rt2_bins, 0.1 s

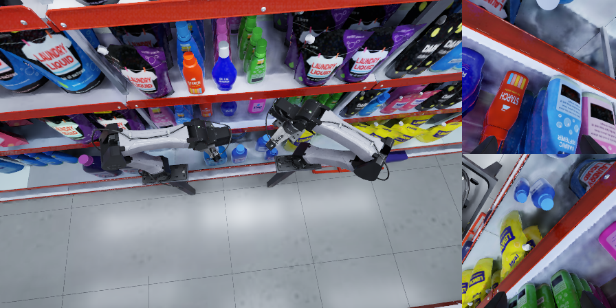R 109 -228 478, 25 -2 -97, 75 63 18, 65. L 130 114 474, 55 8 -83, -43 88 -20, 72. Camera -215 23 1288, 28 -2 -96, -9 -100 0

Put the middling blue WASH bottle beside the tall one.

0 129 132 121 124 127 128 75 127 134 131 124 132 128 54
